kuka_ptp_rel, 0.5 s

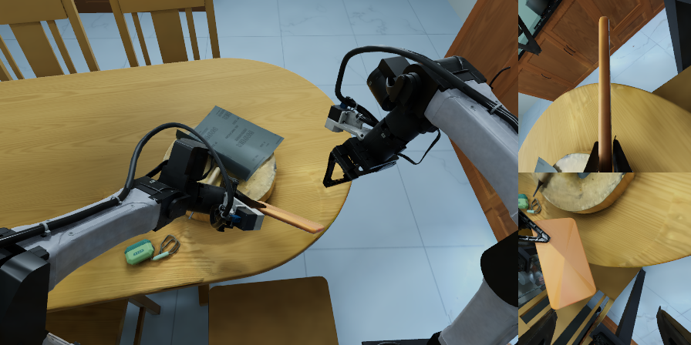R joints 13 107 104 -85 -25 -15, 327 -161 201, -5 43 -90, 47 -78 -41, 91. L joints -28 98 58 -10 49 84, 295 6 134, 2 -87 -50, -75 32 -58, 10. Camera 8 18 709, 55 -2 -83, -4 -100 0

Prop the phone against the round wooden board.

R: PTP_REL {A1 0.05, A2 0.33, A3 0.46, A4 -0.48, A5 -0.01, A6 -0.09}
R: GRIP(91.8)
L: PTP_REL {A1 1.19, A2 -2.66, A3 0.44, A4 -8.94, A5 -4.76, A6 -14.58}
L: GRIP(0.0)
